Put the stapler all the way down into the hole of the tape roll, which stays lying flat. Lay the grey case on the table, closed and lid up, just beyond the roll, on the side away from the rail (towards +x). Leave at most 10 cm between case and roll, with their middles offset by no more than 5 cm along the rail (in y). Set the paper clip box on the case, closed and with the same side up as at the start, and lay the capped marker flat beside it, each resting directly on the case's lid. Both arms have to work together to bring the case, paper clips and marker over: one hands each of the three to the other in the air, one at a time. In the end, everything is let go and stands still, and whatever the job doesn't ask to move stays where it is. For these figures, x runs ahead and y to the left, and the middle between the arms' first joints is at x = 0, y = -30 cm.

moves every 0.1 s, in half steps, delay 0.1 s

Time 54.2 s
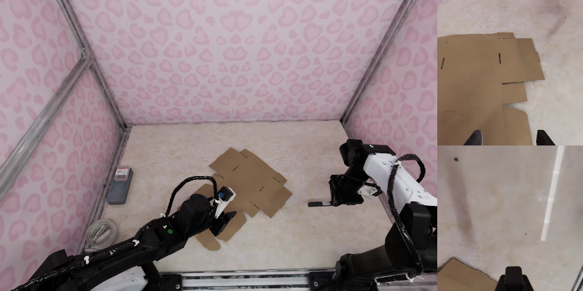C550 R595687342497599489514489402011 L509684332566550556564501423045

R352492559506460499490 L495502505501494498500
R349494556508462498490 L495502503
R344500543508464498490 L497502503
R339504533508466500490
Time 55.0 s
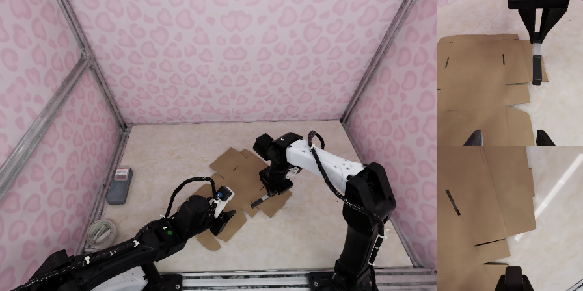C550 R543692351502600491559491420011 L509684333565549558566501425045

R406508493508488500490
R429502496508492500490
R459496501508498500490
R479490505506502501490
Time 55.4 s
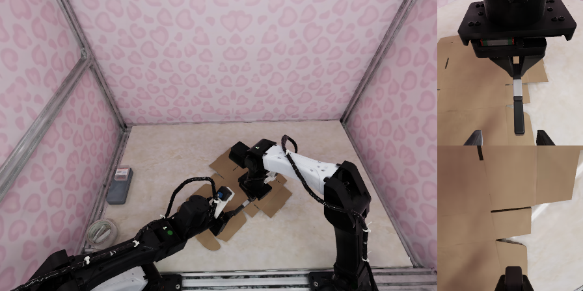C550 R531695349502600492566493425011 L509684333566549558566501425045

R490488509506504501490
R490488509506504501490
R492490508506502499490
R492490508506502499490
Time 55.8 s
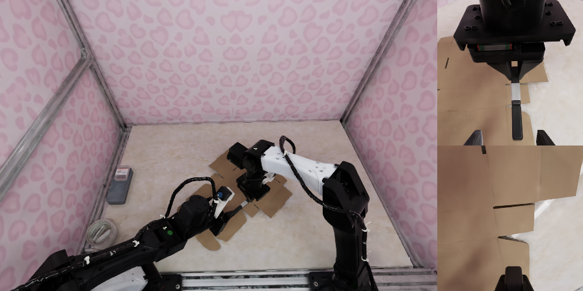C550 R531695349502600493565493424011 L509684333566549558566501425045

R493492506
R496496501
hold
hold
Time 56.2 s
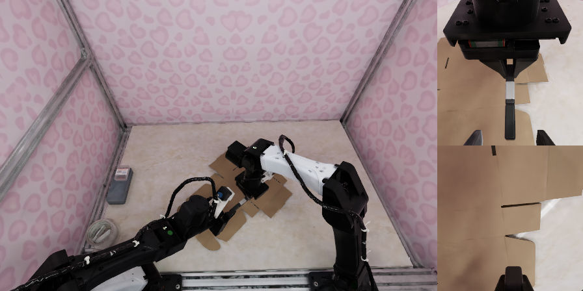C550 R529694350501600495565495424011 L509684333566549558566501425045

R503500497
hold
hold
hold
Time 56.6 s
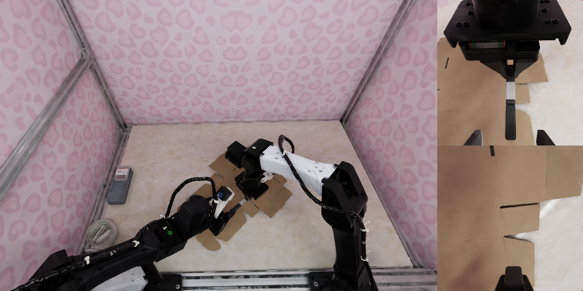C550 R530694350502600495564495424011 L509684333566549558566501425045

hold
L510502506501502498500
L518502514503500495500
L528510522504500493500
L533514527504500493500
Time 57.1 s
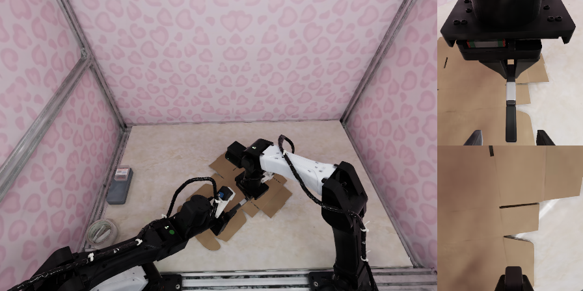C550 R530694350502600495564494424011 L510686334565549558566501425045

L535514529506500490500
L538510532508500490500
L538510532508500490500
L538514532506500490500
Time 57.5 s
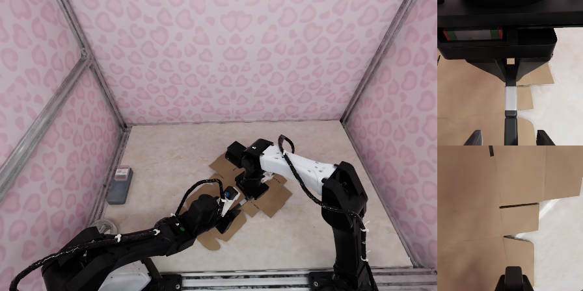C550 R530694350502600495564494424011 L514692337565550557566501425045

L535508529506502490500
L533500527506502490500
L531486526508500490500
L528480524510500489500
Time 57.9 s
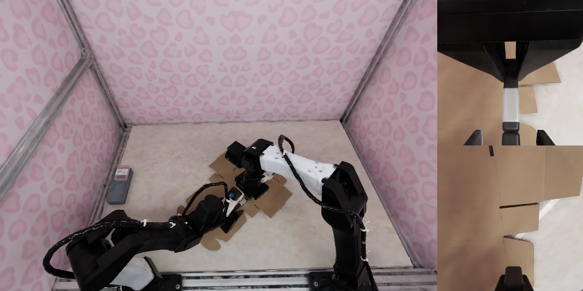C550 R530694350502600495564494424011 L517699340564551557566501425045

L526474523509500488500
L525470521507502488500
L523470517508502490500
L520472516506500492500
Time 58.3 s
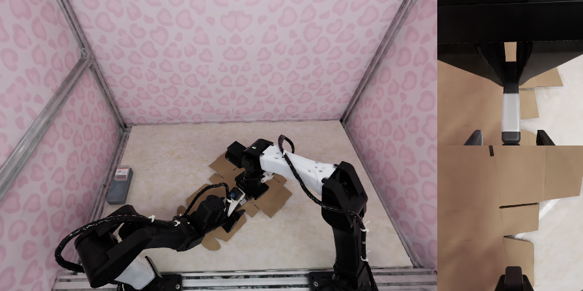C550 R530694350502600495564494424011 L518700341565550558566501425045

L518474516506500492500
L518476514504500493500
L517476512504502493500
L513478511504502493500
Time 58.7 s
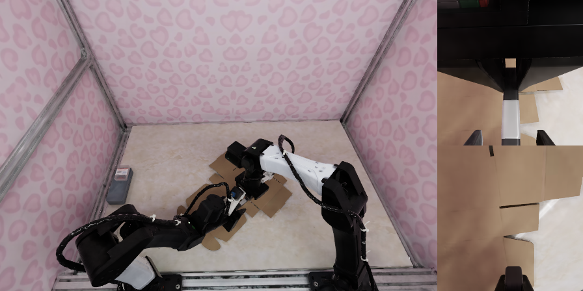C550 R530694350502600495564494424011 L519699342565548558566501425045

L508486506
L503496503
hold
hold
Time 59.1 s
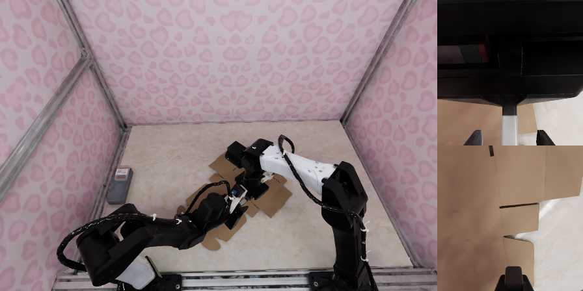C550 R530694350502600495564494424011 L521697343567546558566500425045

hold
hold
L498500500500498502460
L498500500500498502460
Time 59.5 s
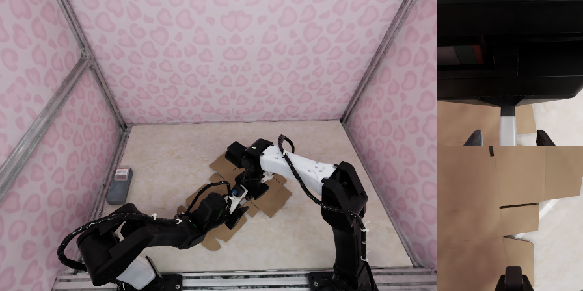C550 R530694350502600495564494424011 L521696342567546558565500424025

L498500500500498502476
L498500500500500500489
L500500500500500500489
L500500498500500500489
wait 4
R500500500500500502534
R500500500500500502534
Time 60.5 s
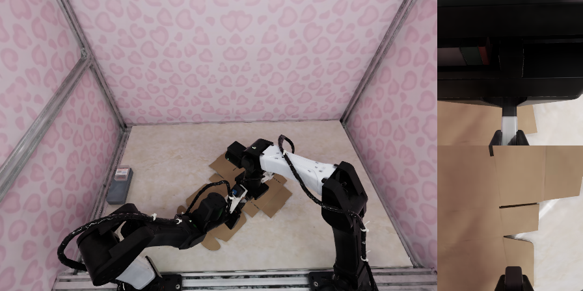C550 R530694350502600495564494424015 L521696343567546559566500425012

R500500500500500500525
R498496500
R497496503
R497496503
R501482498500500500500 L482498486
R507468494497500497500 L465496471
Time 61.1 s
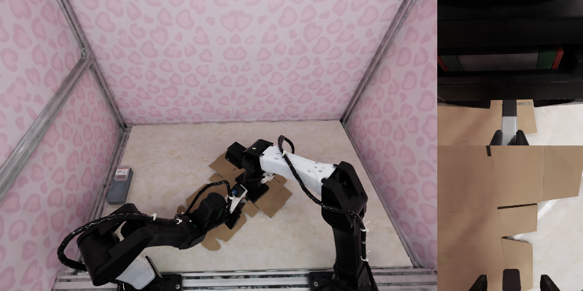C550 R530695350503600494564494424044 L521696343567545559566500425012

R506440499500500500500 L419502472499490502490
R503418505502498501500 L384516480497478505490
R539422509 L355530520494460508490
R576432509 L340540552490444509490
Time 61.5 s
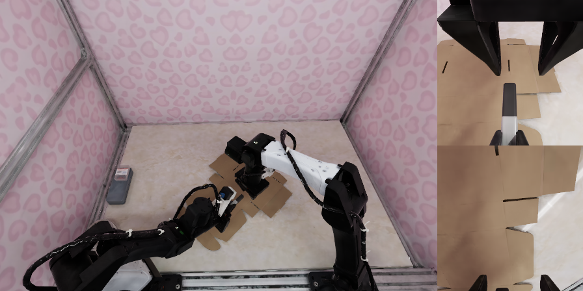C550 R529685351500600496565497424044 L507692340564541565572500430012

R600460505495500497500 L332540570490434509490
R603478509495502497500 L327540569490430509490
R578496500495498495500 L327528559491430504490
R553504498495496497500 L326518553494430501490
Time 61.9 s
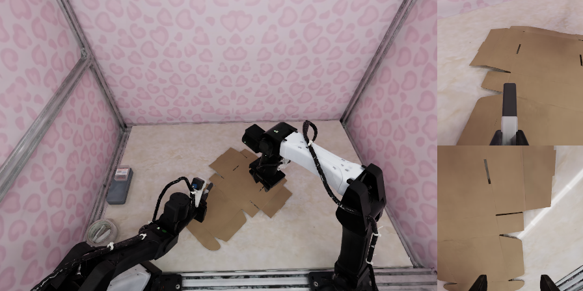C550 R544679354500600496562497422044 L481694354535543583592501461012

R528504496497494497500 L323506543498430499490
R516502496 L323498535501430498490
R508500498 L323490525505430497490
R510500498 L324480521508432498490
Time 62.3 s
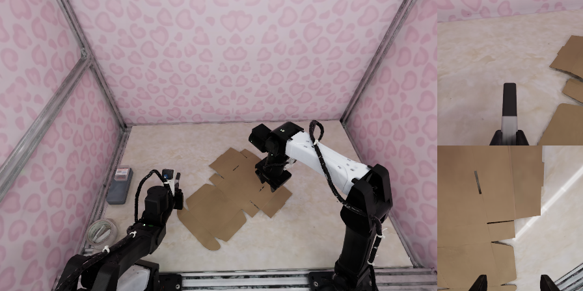C550 R546680353501600495565495424044 L453693362502542591600501497012

R510500498 L323482517508434498490
R510500498 L321484517508436498490
R508500498 L323496515503438497490
R506498501 L324506510501440498490
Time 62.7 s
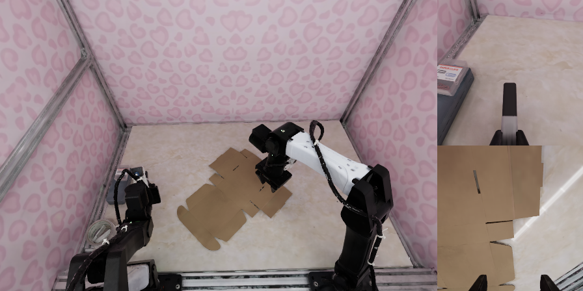C550 R546680353501600495565495424044 L425694364470543585595501532012

R504500501 L345514503501450498490
L362522497500456498490
L398516495501468498490
L423510497504476499490
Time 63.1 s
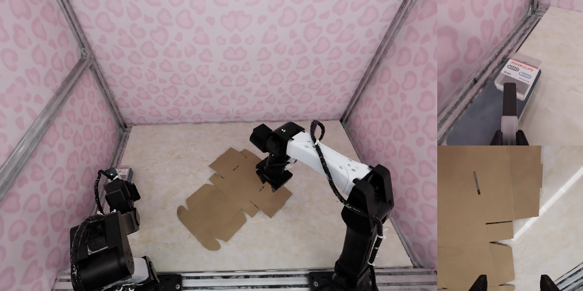C550 R547680353501600495565495424044 L402700363451548573584502554012

L455498500506486501490
L474494504506490501490
L485490506506494501490
L487490505506494501490
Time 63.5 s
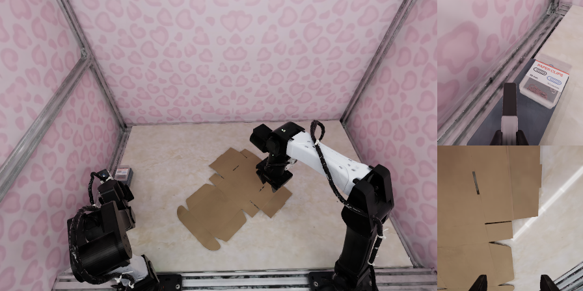C550 R547680353502600495565495424044 L398700363448547571582502558012

L488492503504494499490
L488494503504494499490
L490496502
L492500500
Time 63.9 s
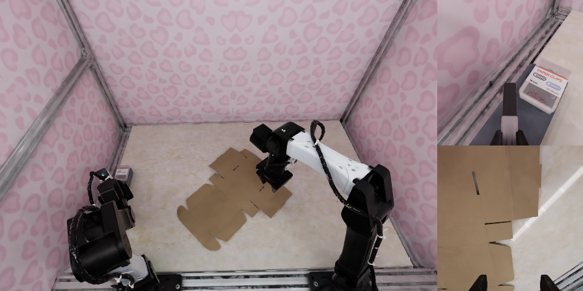C550 R547680353502600495565495424044 L398699364448546572581501559012

L493502497
L496500499
hold
hold
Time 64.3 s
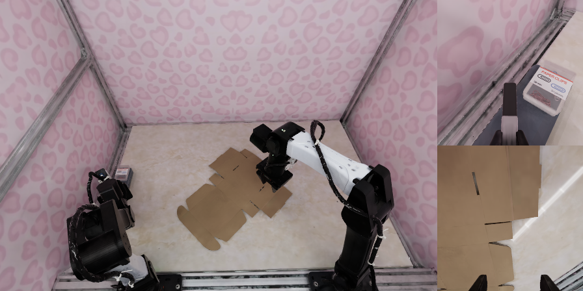C550 R547680353502600495565495424044 L397700363447546571580500560012

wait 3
L496504509502500501490
L490508521505498503490
L489526521
L492536518502498501490
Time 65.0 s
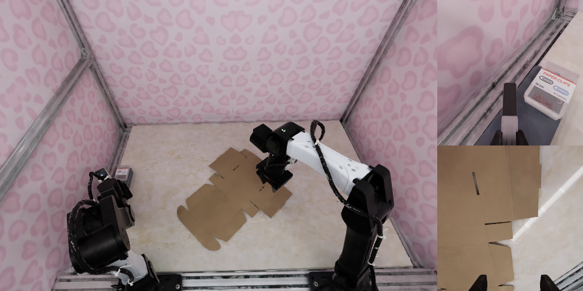C550 R547680353502600495565495424044 L395703365446546570579501561012

L498534511
L502524508502500501490
L503510505
L505506503
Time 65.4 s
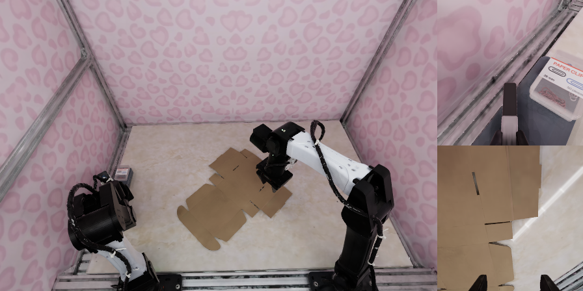C550 R547680353502600495565495424044 L394708366445547569579501562012

L506506501
L508508498
L508508498
L509508496
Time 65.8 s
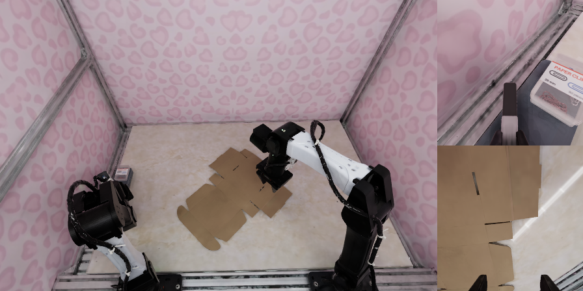C550 R547680353502600495565495424044 L394708367444545570578501562012

L509510496
L509510496
L511510495498502499521
L511510493498502499521
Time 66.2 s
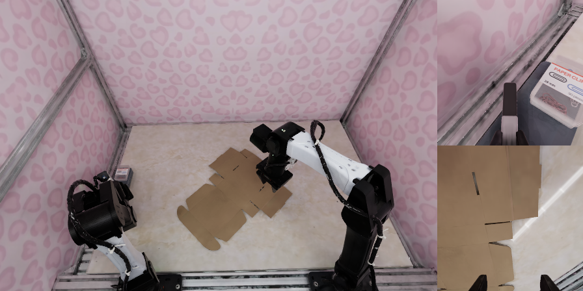C550 R547680353502600495565495424044 L394708367444545570578501562013

L509510494498502499517
L506512492
L505510495
L503506497
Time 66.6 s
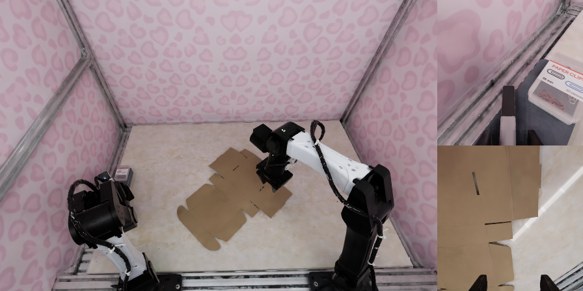C550 R547680353502600495565495424044 L394709366445545570579501562031

L505502495495500497500
L506498492491500496500
L506478490491500496500
L504452491495500497500
